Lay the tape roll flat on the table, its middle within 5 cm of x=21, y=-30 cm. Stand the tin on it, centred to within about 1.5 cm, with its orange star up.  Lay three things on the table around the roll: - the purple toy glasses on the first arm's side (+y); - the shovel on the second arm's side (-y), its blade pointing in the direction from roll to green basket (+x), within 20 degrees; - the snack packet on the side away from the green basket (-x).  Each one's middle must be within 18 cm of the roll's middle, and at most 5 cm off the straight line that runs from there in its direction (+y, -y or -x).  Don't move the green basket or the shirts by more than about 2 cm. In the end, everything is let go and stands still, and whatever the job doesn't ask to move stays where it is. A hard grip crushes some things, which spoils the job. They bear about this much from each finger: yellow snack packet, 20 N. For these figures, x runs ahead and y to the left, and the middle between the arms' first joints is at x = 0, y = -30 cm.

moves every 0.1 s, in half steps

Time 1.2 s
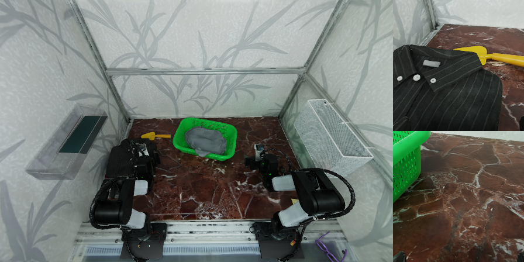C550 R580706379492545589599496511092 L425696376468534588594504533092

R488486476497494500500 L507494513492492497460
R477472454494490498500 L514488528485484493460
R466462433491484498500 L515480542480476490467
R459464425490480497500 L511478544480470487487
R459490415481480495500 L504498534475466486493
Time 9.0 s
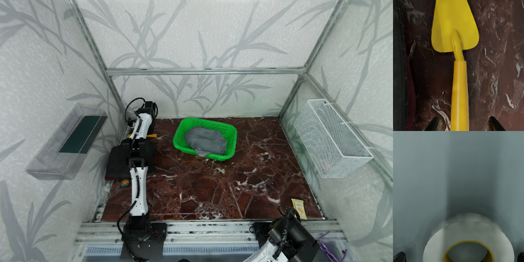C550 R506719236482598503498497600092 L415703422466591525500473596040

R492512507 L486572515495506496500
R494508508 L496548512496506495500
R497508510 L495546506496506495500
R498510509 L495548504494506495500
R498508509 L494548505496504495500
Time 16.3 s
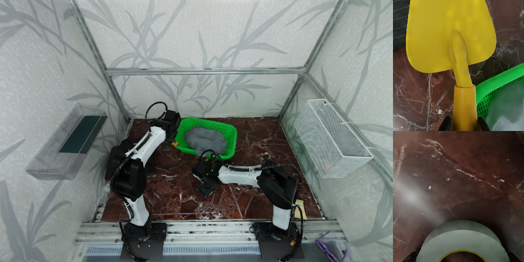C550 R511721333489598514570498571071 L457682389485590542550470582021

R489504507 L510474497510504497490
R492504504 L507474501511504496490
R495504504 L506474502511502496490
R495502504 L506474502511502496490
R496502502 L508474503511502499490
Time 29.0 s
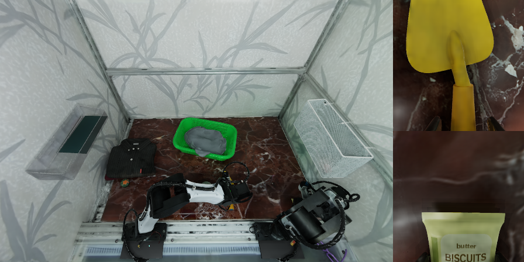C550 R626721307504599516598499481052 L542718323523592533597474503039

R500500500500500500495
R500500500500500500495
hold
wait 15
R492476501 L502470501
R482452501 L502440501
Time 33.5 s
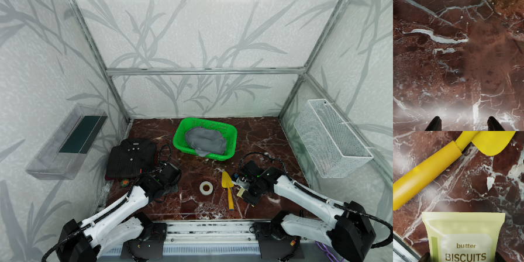C550 R559707317491599507560500580049 L464697330505591542597486520039

R415482505508480506500 L418518482494508508500
R414482504508482506500 L419516483495510506500
R412482503509482507500 L423516486495510506500
R410484501508482509500 L427516486495512506500
R410484501507482508500 L431516487495514506500
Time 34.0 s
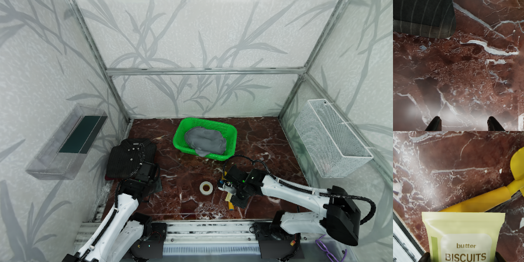C550 R545706314490599506546500589049 L446697330497591542596491526039

R408484502507482508500 L433516489496514505500
R407484499505482509500 L435514493498516503500
R408484497505482509500 L437514497499516502500
R407484496505482509500 L439514501502518501500
R405488495505482509500 L441514507504520501500
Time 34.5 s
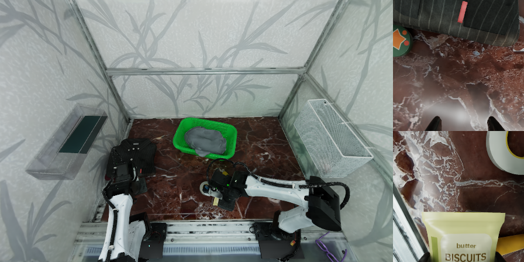C550 R528706310489599504530500595049 L425698328489592538594497533039

R406490493505482509500 L441512515508520503500
R411504494504484508500 L438512521512518504500
R415514495504484508500 L435510525514516505500
R439510501504490508500 L456504527516518505500
R452518503503492510500 L460504529516516505500
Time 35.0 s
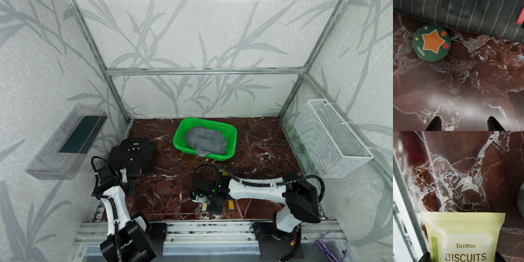C550 R516711307489599503520500598049 L412703327489593534594500533039

R459520507504494511500 L461502531518514506500
R461528505504494511500 L456504527516510505500
R469522504504494508500 L471498528516510505500
R479522504504496505500 L476496527518510503500
R485520503504496505500 L476496527518510503500
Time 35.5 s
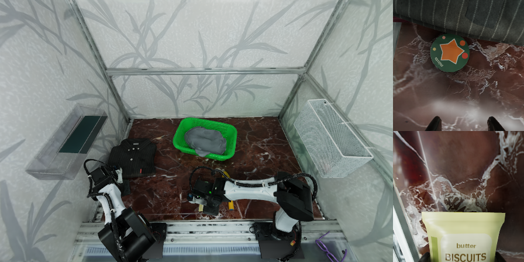C550 R512715307486599503518499598049 L405705327488593535595501532039

R488524503502496504500 L476498524516508502500
R490522503 L479498524515508504500
R490520503 L482494527516508505500
R489516504 L482494527516506505500
R490516503 L482494524516506502500
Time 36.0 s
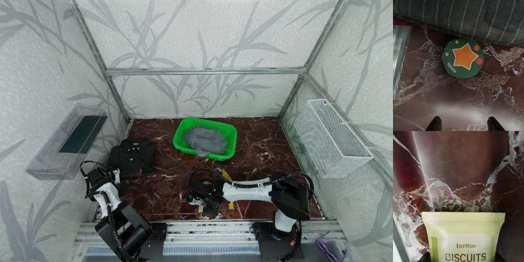C550 R512720307486599503518499598049 L401707328487593535595502531039

R490516503 L483496522516506502500
R492512504 L488492521514506501500
R492508504 L493488525516508502500
R492504504 L497488523516508502500
R493502502 L497486523516506502500
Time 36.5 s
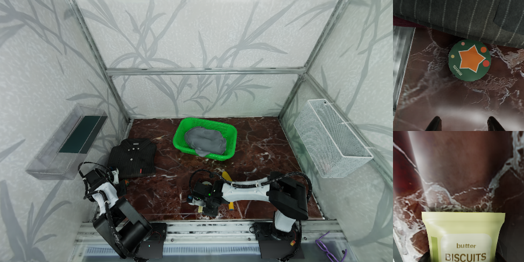C550 R511721307486599503518499598049 L399708328487593536595501531039

R495502504 L498486522514506501500
R496502502 L500486520514506501500
R496502502 L499488517512504501500
L499490514509502502500
L499494507506502502500
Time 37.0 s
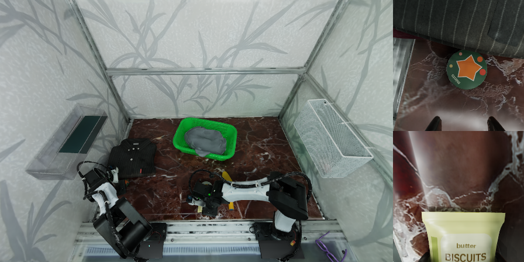C550 R511721308485599504517499599049 L399707330487590541596500529039

L500496503
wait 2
L502504497
L502504497
L502504497
L502504497
L502504497
L502504497
L502504497
R500502500500500500520 L502504497498500499534
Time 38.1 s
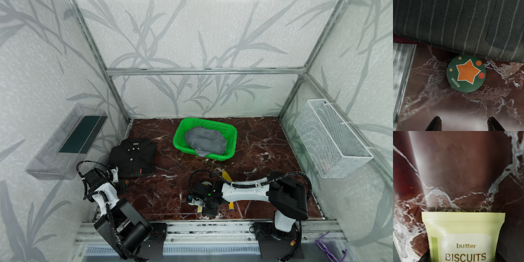C550 R510721308485599504516499599053 L399706331487590542596500529047

R500502500500500500520 L501504498498500499534
R502500501500500500511 L501504498498500499518
R504502501 L500504497
R504502501 L501504498
hold
R504472501 L498506509498506499500
R503442500 L495510519498512499500
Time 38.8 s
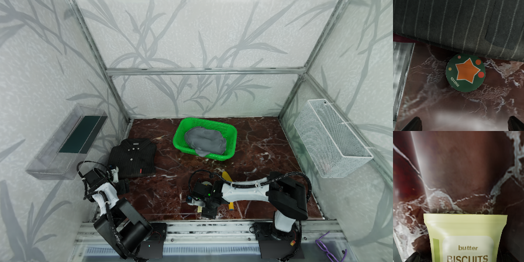C550 R511721307485599503516499599068 L399707331488590541596500528073

R507412501502502501500 L492512529500518500500
R502386504502504507500 L488506539503522502500
R511374509503512512500 L484500546508522506500
R525380510504520511500 L481498551509522507500
R553402513501532508500 L482500549509518507500
